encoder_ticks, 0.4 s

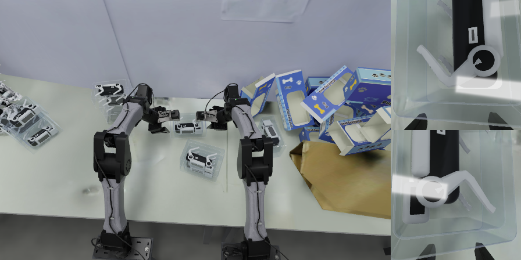R joints 9 136 119 -52 -31 -88, 520 -63 75, 22 56 -80, 94 10 33, 41. L joints -3 129 109 -52 29 80, 500 124 75, 24 -49 -84, -97 -9 -22, 63. Camera -102 -45 960, 55 4 -84, 6 -100 -1
2146,3591,3401,1451,1700,1044,41,2011,3515,3293,1455,2376,2961,63

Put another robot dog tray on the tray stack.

2174,3507,3437,1384,1649,1065,41,1987,3451,3366,1333,2443,2972,62
